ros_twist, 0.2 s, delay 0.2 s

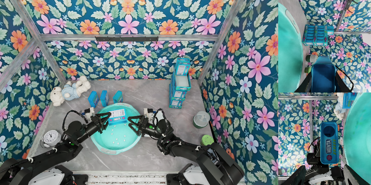R 242 -19 222, 38 92 0, 0 0 -100, 66. L 284 94 214, 68 -74 -3, 3 -2 100, 33. Camera -112 -61 905, 63 -1 -78, -1 -100 0

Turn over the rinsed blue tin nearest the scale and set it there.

right_twist: {linear: {x: 0.001, y: 0.000, z: 0.009}, angular: {x: 0.02, y: -0.02, z: 0.00}}
right_gripper: {position: 0.066}
left_twist: {linear: {x: 0.000, y: -0.002, z: 0.001}, angular: {x: 0.00, y: 0.00, z: 0.00}}
left_gripper: {position: 0.023}
